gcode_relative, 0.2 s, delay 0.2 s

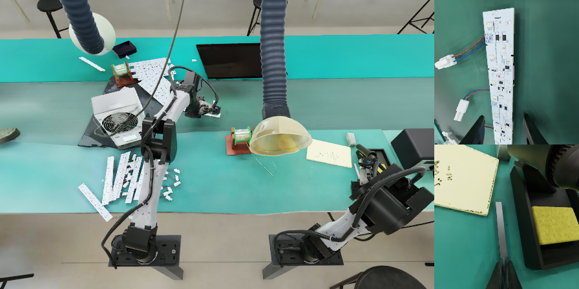R 242 -511 16, 70 -30 -65, -12 -94 31, 5. L 599 112 17, 41 -19 -89, -87 22 -45, 37. Camera -146 25 842, 56 1 -83, 0 -100 -1

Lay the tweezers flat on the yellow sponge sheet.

T1 G91 G1 X-0.7 Y7.7 Z8.3 A0.5 B0.3 C-0.5 S0.0
T2 G91 G1 X-19.5 Y3.0 Z14.6 A-1.1 B-0.2 C6.0 S38.1
